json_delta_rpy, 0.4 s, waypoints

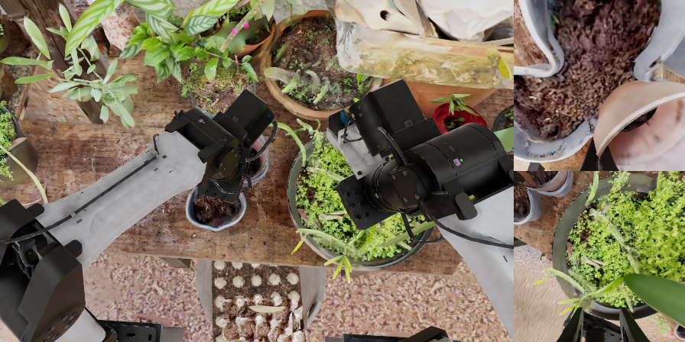R 232 -151 221, 17 9 -98, 50 -86 1, 36. L 301 54 86, 17 -5 -98, 95 -24 18, 3. Camera 51 -7 797, 35 2 -94, 5 -100 0

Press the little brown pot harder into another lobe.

{"right": {"position": {"x": 0.4, "y": 0.0, "z": -0.3}, "rotation": {"roll": -0.1, "pitch": 0.0, "yaw": 0.6}}, "left": {"position": {"x": 0.2, "y": 1.9, "z": 42.5}, "rotation": {"roll": 0.7, "pitch": -0.2, "yaw": -0.1}, "grip": 0.00}}
